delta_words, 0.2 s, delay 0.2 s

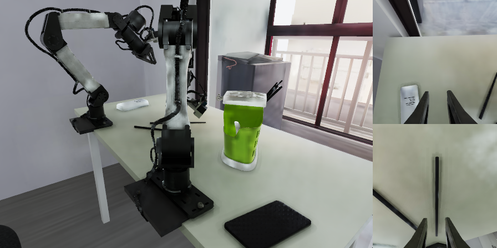R -47 310 855, -20 98 4, -26 -1 -97, 25. L -161 121 1144, 56 72 41, 59 1 -81, 25. Camera 362, 0 36 93, 100 0 0

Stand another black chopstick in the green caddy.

R left 1 down 4 away 1 tipaway 1 open 1 L left 1 down 1 tipaway 0 open 1
